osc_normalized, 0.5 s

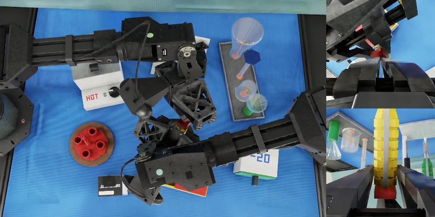R -42 -38 183, 51 -31 -80, 49 87 -3, 24. L -25 -43 215, -34 -5 -94, 79 53 -31, 0. Camera -180 4 819, 27 0 -96, 3 -100 1

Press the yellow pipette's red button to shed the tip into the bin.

[0.000, 0.002, 0.006, 0.007, -0.002, -0.005, 1.00, 0.015, -0.008, 0.023, -0.005, -0.001, 0.002, 1.00]
